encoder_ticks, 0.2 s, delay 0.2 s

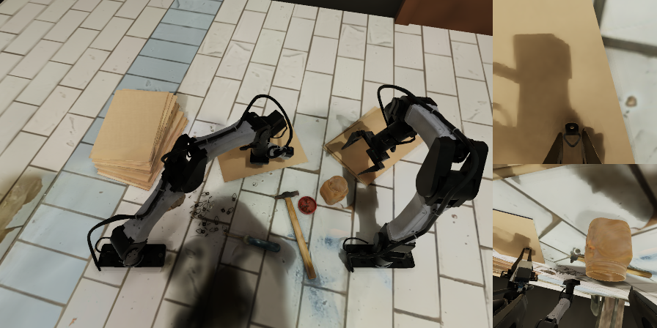R joints -6 100 77 -80 -34 49, 276 -314 141, -13 58 -80, -87 -45 -19, 91. L joints -49 148 131 -64 0 45, 350 -28 19, 12 -12 -99, -99 8 -13, 15. Camera -199 27 932, 50 0 -86, 0 -100 0
1977,3190,2919,1139,1662,2608,91,1486,3734,3539,1324,2049,2565,15

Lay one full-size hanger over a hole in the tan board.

1977,3190,2919,1139,1662,2608,92,1487,3736,3537,1337,2054,2567,0
